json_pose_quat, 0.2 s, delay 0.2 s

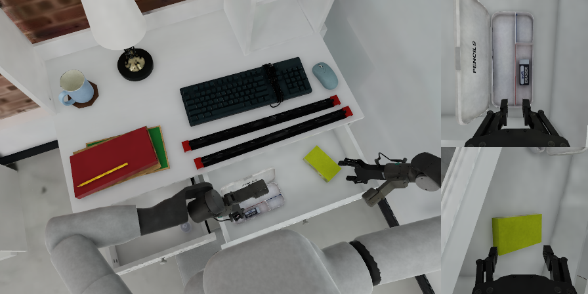R 214 -453 -54, 43 51 -74, 71 31 63, 66. L 222 -66 -31, -1 -41 -91, -100 -4 3, 21. Camera 105 44 1028, 30 -11 -95, -34 -94 0
{"right": {"position": [0.214, -0.453, -0.054], "rotation": [0.061, 0.469, 0.807, 0.353], "gripper": 0.066}, "left": {"position": [0.222, -0.066, -0.031], "rotation": [0.154, 0.708, -0.675, 0.140], "gripper": 0.021}}

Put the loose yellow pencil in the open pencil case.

{"left": {"position": [0.251, -0.022, -0.012], "rotation": [0.151, 0.711, -0.671, 0.144], "gripper": 0.020}}
